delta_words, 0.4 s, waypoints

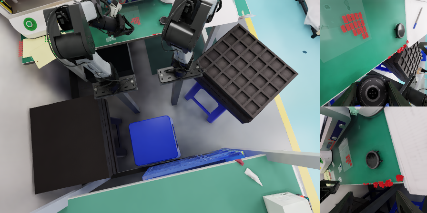R 50 728 567, -60 68 41, 71 69 -10, 63. L -177 739 533, 65 72 24, 75 -65 -7, 45. Camera 799, -4 98 21, 100 4 0

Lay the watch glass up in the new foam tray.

R left 64 up 18 near 3 tipaway 6 ccw 7 tipleft 11 open 1 L right 9 up 18 away 6 tipnear 9 ccw 8 tipright 9 close 11
